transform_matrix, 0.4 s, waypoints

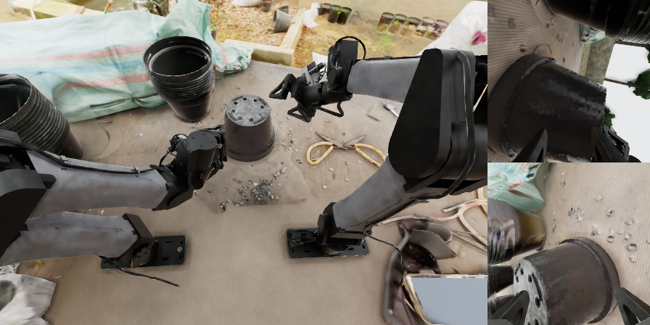R 383 -155 131, 48 60 -64, -7 -70 -71, 92. L 287 35 104, 90 -30 -32, 34 1 94, 45. Camera -85 -7 555, 52 -4 -85, -5 -100 1
right matrix: 0.876 -0.067 0.478 0.383 -0.381 -0.705 0.599 -0.155 0.297 -0.706 -0.642 0.131; gripper: 0.092
left matrix: 0.275 0.338 0.900 0.287 0.955 0.012 -0.296 0.035 -0.111 0.941 -0.320 0.104; gripper: 0.045

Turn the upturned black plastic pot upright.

right matrix: 0.880 -0.055 0.472 0.383 -0.377 -0.686 0.623 -0.149 0.289 -0.726 -0.624 0.131
left matrix: 0.256 0.309 0.916 0.289 0.958 0.047 -0.284 0.036 -0.131 0.950 -0.284 0.112; gripper: 0.044
